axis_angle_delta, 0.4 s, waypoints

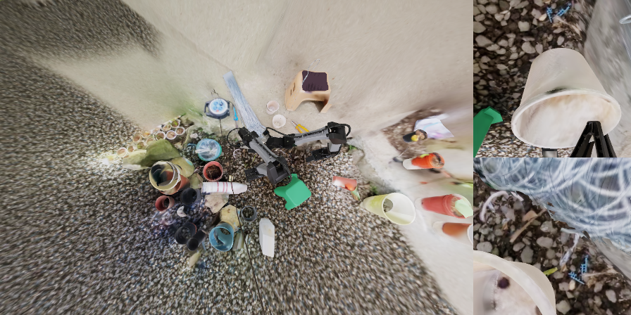R 197 162 294, 41 34 -84, 41 -90 -16, 6. L 172 259 364, 2 -35 -94, 92 -36 16, 6. Camera -78 473 1327, 22 -6 -97, -28 -96 0

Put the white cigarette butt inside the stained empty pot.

right position: 0.0 0.0 0.0; rotation: 0.79 0.59 -0.18 0.1; gripper: 0.0
left position: -0.5 -2.8 -0.2; rotation: 0.01 0.42 0.91 14.8; gripper: 0.2
